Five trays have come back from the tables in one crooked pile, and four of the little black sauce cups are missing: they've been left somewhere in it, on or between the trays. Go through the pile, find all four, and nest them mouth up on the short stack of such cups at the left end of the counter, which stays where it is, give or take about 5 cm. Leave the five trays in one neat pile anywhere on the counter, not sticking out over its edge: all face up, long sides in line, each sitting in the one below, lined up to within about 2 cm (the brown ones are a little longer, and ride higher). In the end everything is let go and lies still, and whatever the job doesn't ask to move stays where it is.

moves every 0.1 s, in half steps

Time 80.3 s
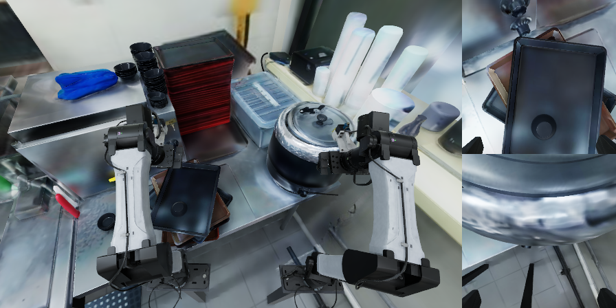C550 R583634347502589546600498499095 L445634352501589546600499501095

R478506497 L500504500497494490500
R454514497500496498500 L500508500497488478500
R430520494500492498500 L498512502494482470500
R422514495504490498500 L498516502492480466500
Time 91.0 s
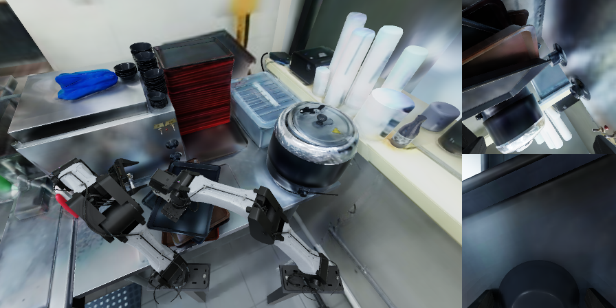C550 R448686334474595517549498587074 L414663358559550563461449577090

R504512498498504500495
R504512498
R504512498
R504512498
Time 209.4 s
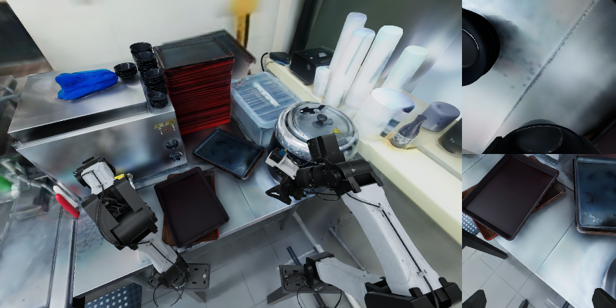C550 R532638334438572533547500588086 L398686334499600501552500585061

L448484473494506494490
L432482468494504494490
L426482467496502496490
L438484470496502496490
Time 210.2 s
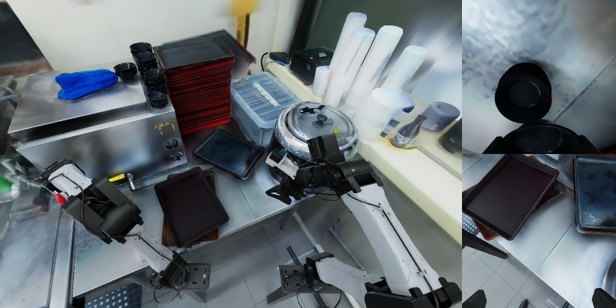C550 R532638334438572533547500588086 L379683330498600501552500586061

L491500487496500494490
L495506488496500494490
L493510490496498496490
L493510490
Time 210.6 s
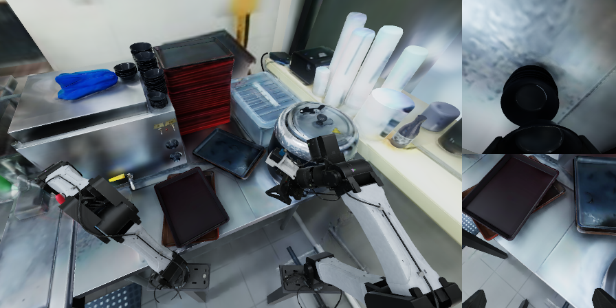C550 R532638334438572533547500588086 L377684329499600501551500586061

L492510493
L490514493
L492514493498498496490
L495510492
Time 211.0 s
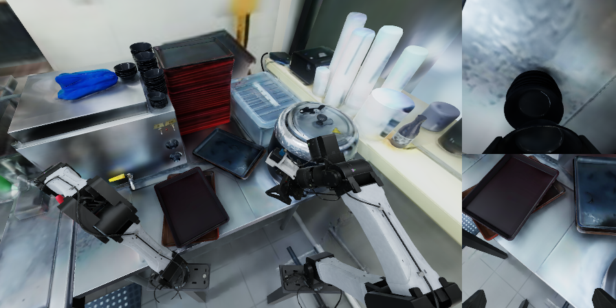C550 R532638334438572533547500588086 L375686328499600501551500586061

L500506494
hold
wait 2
L500518494
L497534492
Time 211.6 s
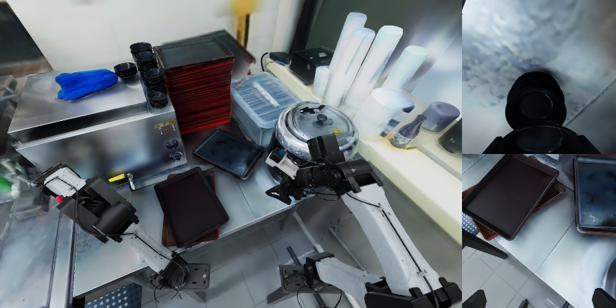C550 R532638334438572533547500588086 L375687328499600500550500586061

L497544492
L499548492
L500538496
L498528498
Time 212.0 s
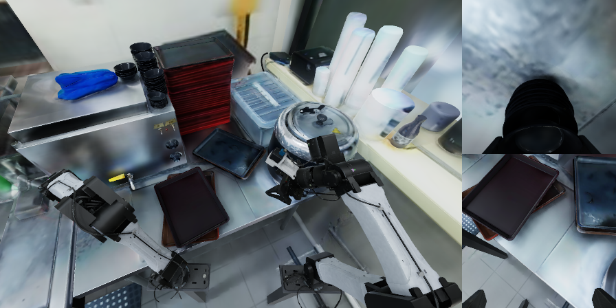C550 R532638334438572533547500588086 L375693327500600500550500586061

L500518498498500500509
L502512498
L504510496498500498517
L504508496498500498516
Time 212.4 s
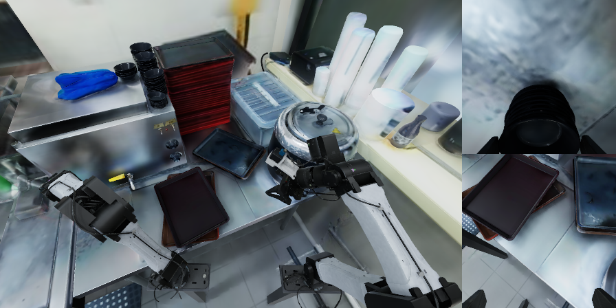C550 R532638334438572533547500588086 L374694327499600500550500586068

L506508496498500498510
L506508494
L508508494
L508508494
